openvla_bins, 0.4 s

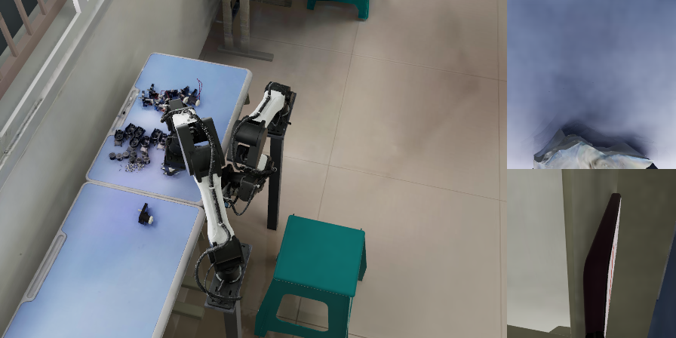R -155 30 1953, -95 -8 30, -19 -60 -78, 0. L -260 -11 1795, -34 56 75, 3 81 -59, 53. Camera 1605, 0 -59 -81

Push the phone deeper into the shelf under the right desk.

128 128 128 128 129 128 0 128 128 128 128 128 128 134
